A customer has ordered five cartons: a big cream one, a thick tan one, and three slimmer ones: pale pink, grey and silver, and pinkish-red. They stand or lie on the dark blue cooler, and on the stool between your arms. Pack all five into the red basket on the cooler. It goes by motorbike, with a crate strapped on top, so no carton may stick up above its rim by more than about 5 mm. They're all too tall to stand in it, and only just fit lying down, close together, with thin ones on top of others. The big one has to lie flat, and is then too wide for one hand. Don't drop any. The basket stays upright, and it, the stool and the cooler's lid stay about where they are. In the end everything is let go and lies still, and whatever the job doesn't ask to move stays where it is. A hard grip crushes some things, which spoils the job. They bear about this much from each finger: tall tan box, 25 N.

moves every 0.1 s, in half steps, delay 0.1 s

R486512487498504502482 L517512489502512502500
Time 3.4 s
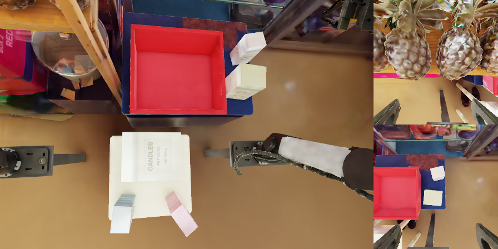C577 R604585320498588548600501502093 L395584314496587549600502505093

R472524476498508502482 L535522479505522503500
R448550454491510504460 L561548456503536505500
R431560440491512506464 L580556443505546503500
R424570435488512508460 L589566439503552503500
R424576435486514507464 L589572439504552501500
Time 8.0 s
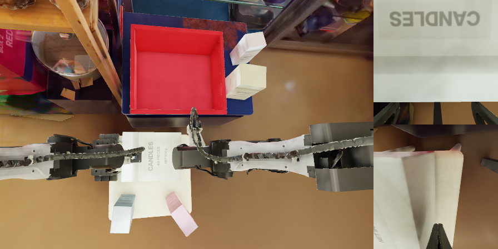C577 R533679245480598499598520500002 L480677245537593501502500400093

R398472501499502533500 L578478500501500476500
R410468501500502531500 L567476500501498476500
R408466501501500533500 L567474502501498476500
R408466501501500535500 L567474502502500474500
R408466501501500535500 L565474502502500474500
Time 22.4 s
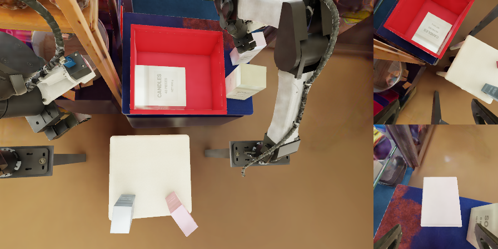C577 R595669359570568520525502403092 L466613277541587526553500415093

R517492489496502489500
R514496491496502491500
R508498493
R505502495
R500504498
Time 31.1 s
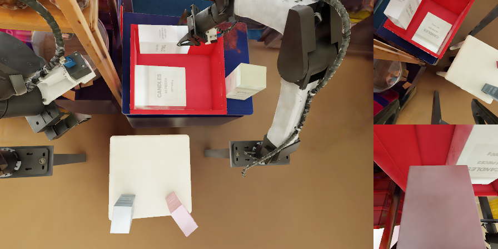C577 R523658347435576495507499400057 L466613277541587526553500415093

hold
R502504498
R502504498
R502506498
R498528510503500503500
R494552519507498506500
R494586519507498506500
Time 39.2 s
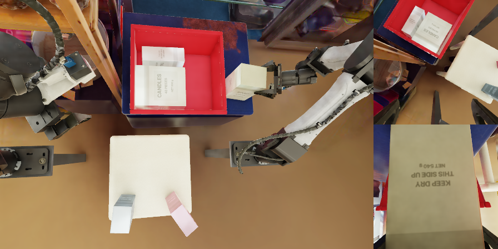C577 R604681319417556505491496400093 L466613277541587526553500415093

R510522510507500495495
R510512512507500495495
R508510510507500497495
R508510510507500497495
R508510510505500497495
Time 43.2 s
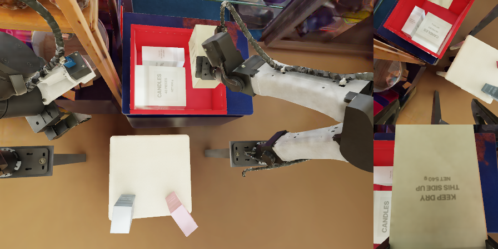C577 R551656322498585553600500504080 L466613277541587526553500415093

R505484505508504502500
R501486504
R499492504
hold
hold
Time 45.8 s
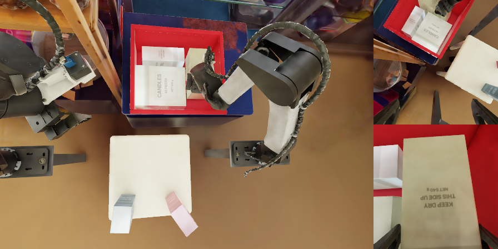C577 R552691324499580560600502498090 L466613277541587526553500415093

R503524484493498496500
R505524485493498496500
R503522486493498496500
R503516488495498497500
R499508494
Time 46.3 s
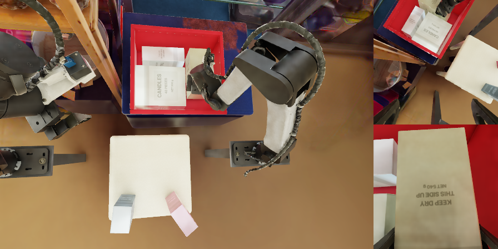C577 R552693323500581559600500499090 L466613277541587526553500415093

R499506494
R501504494
R501504496
R501504496
R501504496
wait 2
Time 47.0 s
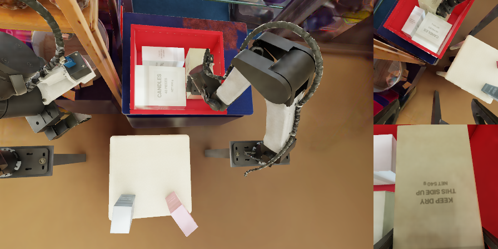C577 R552694322501581558600500499090 L466613277541587526553500415093

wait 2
R503472497498500500500
R508446493497500497500
R510424492495500495500
R512414490495498493500
R518412473489486485500
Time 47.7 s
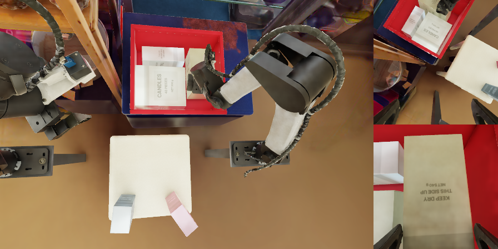C577 R552685322500582557600500499090 L466613277541587526553500415093

R524410454482474478500
R519410422478454469500
R512414396475440462500
R511432370474434458500
R516444360472436457500
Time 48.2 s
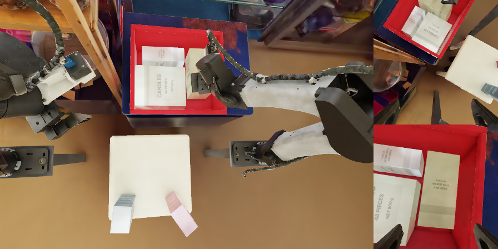C577 R549664311496585552596490525090 L466613277541587526553500415093

R520454357474440458504
R522456359476442458500
R517452363480444461500
R511446371483446466500
R506442375484448468500
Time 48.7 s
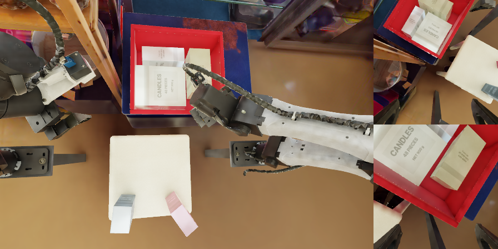C577 R547654284495592539573477564093 L466613277541587526553500415093

R506444377486450470500
R506444377486452470500
R506446377486454470500
R505448378486454468500
R506454377487454466500
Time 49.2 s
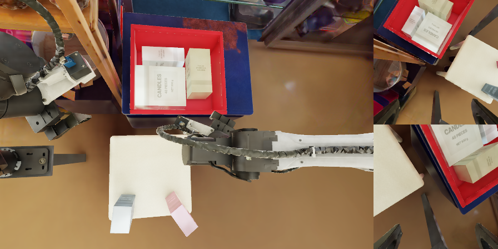C577 R541643257494595530538475589093 L466613277541587526553500415093

R506460377487452466500
R504462376487450466500
R500470377487448465500
R498478375488444463500
R496490376488438459500
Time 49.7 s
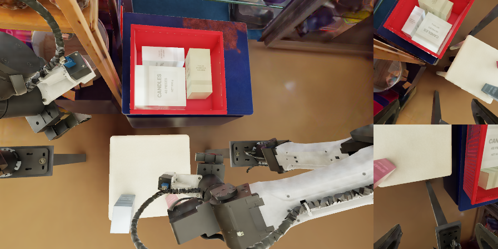C577 R536637232501598522503478598093 L466613277541587526553500415093

R495496378489434457500
R488506385487430454500
R483514390485428454500
R483526417488438459500
R486536440491448463500
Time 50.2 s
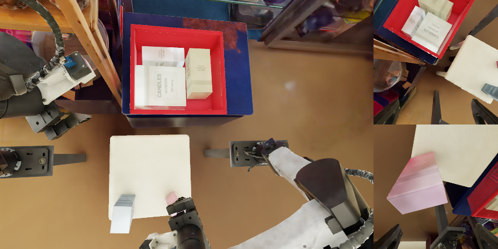C577 R528640206515597517459490591093 L466613277541587526553500415093

R503522476498466473500
R513504497500480482500
R521488509501488488500
R519484508500492492500
R515484505500494492500
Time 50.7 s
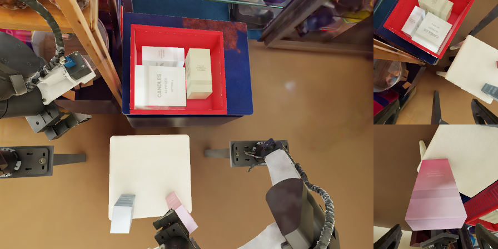C577 R525646200522596518444497583093 L466613277541587526553500415093

R515484505499496494500
R513486505499498494500
R507488504
R504490501
R500492500
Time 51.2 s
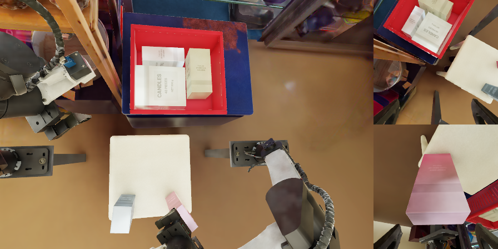C577 R528645201526595519442499582093 L466613277541587526553500415093

R498494500
R496494499
R498494500
R498496500
R498496500
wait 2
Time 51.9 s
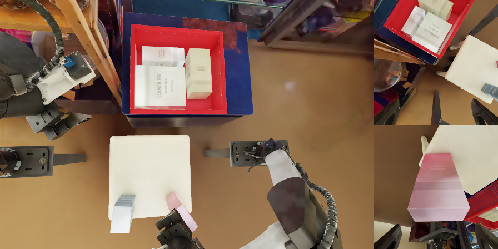C577 R528644201525595518442499582093 L466613277541587526553500415093

hold
R501514504502500498500
R502526509
R501538506505500497500
R499548506505500495500
R496562501505500495500
R497580503508500491500
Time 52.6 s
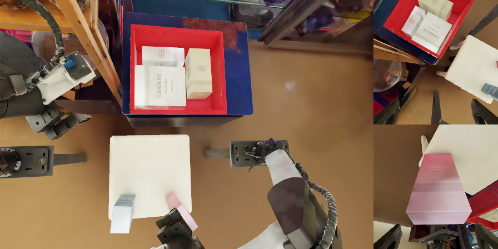C577 R527646201525595518442499582093 L466613277541587526553500415093

R503596505511500486500
R503600507513500486500
R505592507511500486500
R507584508511500488500
R506564509510500490495
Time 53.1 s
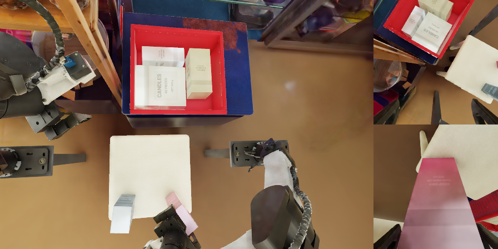C577 R527659201531592523442499582093 L466613277541587526553500415093

R508546510508500491495
R506534509508500493495
R506528509505500495495
R507530508505500495495
R507530508505500495495
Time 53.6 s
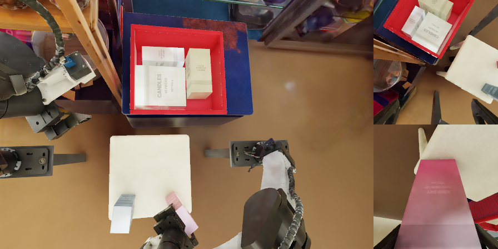C577 R527661201532592524442499581084 L466613277541587526553500415093

R507528508505500495495
R507520506503500495495
R505510503501500496495
R504502501500500498495
R504500499498500500495
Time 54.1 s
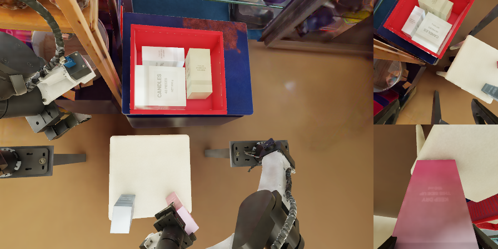C577 R528665202533590526442498581076 L466613277541587526553500415093

R504500499498500498495
R505500497498500498495
R505500495498502498495
R505500495498502498495
R505500495498500498495
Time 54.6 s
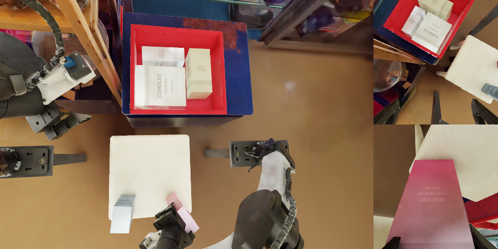C577 R528664203533590527442497581070 L466613277541587526553500415093

R505500495498500498495
R505500495498500498508
R505500495
R505500495
R505500495
